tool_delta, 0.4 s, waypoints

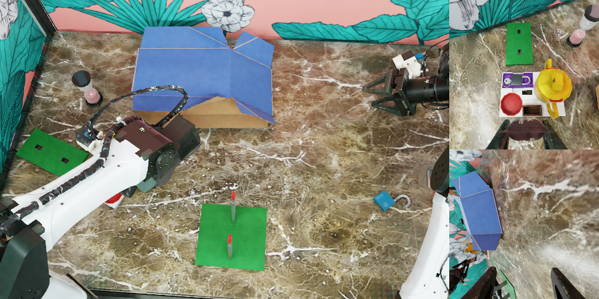R 336 794 501, -75 61 26, 58 79 -20, 56. L -242 729 299, -62 71 33, 47 0 88, 35. Camera 873, -2 91 42, 100 2 0

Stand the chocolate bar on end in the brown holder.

R500500500500500500501 L485516538500502497485
